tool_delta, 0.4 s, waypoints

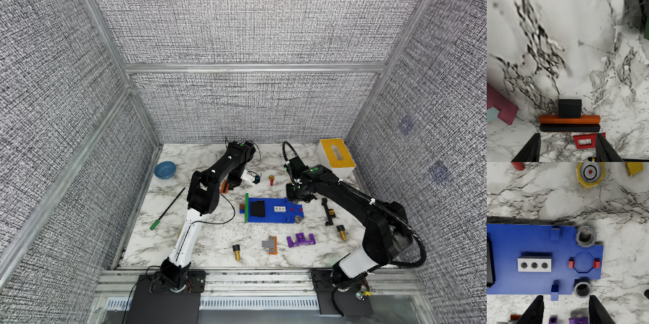R 214 768 438, -1 97 25, 100 0 0, 39. L -55 838 564, -20 98 4, -19 0 -98, 45. Camera 897, -1 77 64, 100 1 0

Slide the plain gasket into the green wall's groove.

R500500501499499500501 L501499541502500500501
